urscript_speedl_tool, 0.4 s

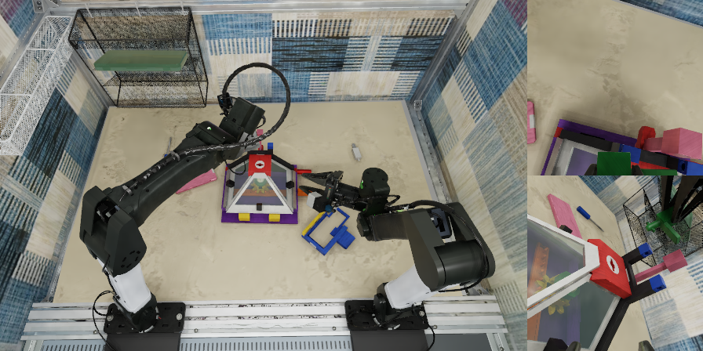R 100 747 420, -89 13 44, 16 -80 57, 33. L -76 675 520, 1 73 69, 96 -20 19, 17. Camera 898, -2 86 51, 100 2 0

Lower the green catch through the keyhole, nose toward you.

speedl(in_tool([0.000, 0.000, 0.000, 0.00, 0.00, 0.00]), a=5) # right
rq_move(163) # right
speedl(in_tool([-0.067, 0.082, -0.024, -0.10, 0.44, 0.42]), a=5) # left
rq_move(255) # left
